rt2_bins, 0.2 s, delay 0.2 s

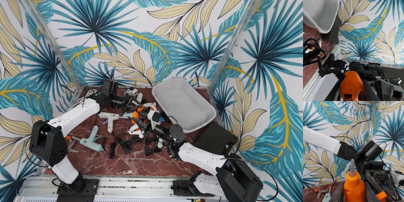R 244 0 331, 40 86 31, 90 -44 6, 30. L 324 -11 284, -18 -97 -18, -1 -18 98, 30. Camera -65 -66 832, 62 -1 -78, 1 -100 1

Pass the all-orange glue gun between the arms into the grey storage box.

0 128 127 128 128 128 128 255 128 128 128 128 128 128 107
